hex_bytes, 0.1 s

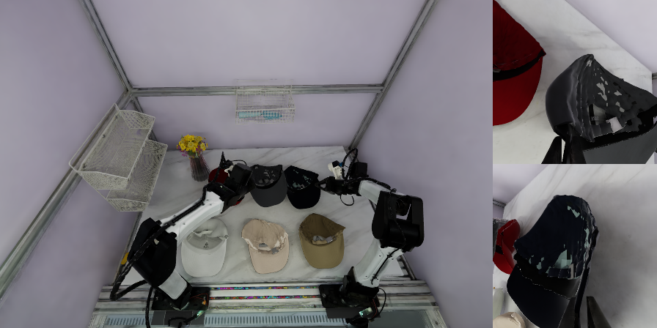R 330 800 529, -65 59 47, 72 68 14, 9. L -6 708 483, 26 67 69, 80 -55 24, 9. Camera 883, -1 77 64, 100 1 0

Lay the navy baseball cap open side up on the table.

8258737AA7FB81E813FFF80180E87B8277E1830FFF
